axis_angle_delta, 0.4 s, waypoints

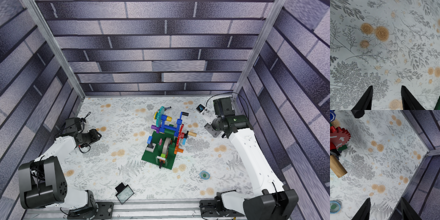R 316 -276 257, 55 -3 -83, 58 -71 41, 46. L 345 348 94, 53 -15 -83, 31 -88 36, 44. Camera -115 -36 903, 63 -1 -78, -2 -100 0

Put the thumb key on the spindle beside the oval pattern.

right position: 0.0 0.0 0.0; gripper: 4.7
left position: -3.6 10.9 -5.2; rotation: 0.89 -0.30 0.35 29.8; gripper: 4.3
